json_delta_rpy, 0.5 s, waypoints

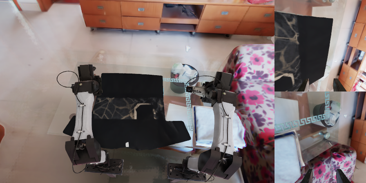R 366 -295 279, 66 -6 -75, 75 -8 66, 36. L 369 292 269, 64 5 -77, 76 12 64, 36. Camera -135 38 975, 56 4 -83, 7 -100 0

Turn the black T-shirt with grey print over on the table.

{"right": {"position": {"x": -2.7, "y": 14.9, "z": 13.4}, "rotation": {"roll": 1.6, "pitch": -2.7, "yaw": 2.4}}, "left": {"position": {"x": -4.6, "y": -8.1, "z": 20.4}, "rotation": {"roll": 0.7, "pitch": -3.3, "yaw": -2.2}}}
